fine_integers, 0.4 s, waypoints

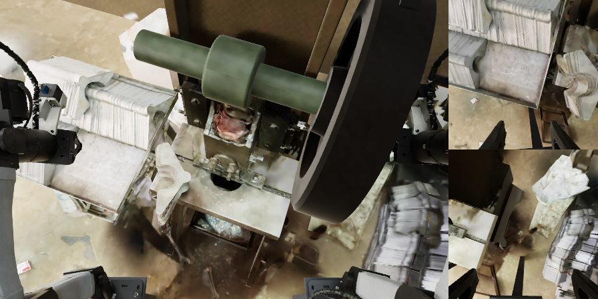R 271 -355 300, 46 1 -89, -2 -100 -2, 93. L 272 335 291, 45 -3 -89, -8 -100 -1, 44. Camera -35 10 895, 45 -1 -90, 0 -100 1
27117,-35454,29970,-30347,327,-7401,9320,27190,33476,29128,30395,-1248,7318,4445

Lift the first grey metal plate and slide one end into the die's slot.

27117,-35454,29970,-30347,327,-7401,9320,21174,25012,23064,29043,-11991,5932,1179
